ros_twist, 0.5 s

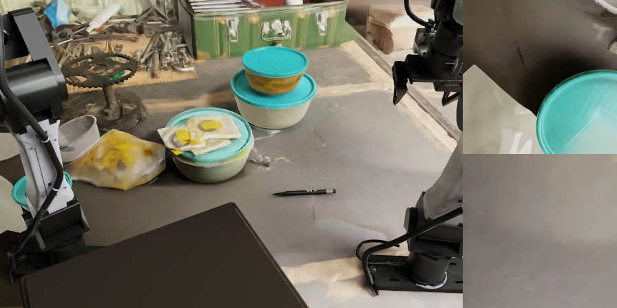R 277 -341 198, 35 0 -94, 0 -100 0, 91. L 185 475 127, 10 11 -99, 15 -98 -10, 75. Camera -527 -4 643, 80 4 -59, 5 -100 0

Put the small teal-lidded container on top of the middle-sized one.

right_twist: {linear: {x: 0.000, y: 0.000, z: 0.000}, angular: {x: 0.00, y: 0.00, z: 0.00}}
right_gripper: {position: 0.092}
left_twist: {linear: {x: -0.043, y: -0.070, z: 0.016}, angular: {x: 0.28, y: 0.07, z: -1.44}}
left_gripper: {position: 0.092}
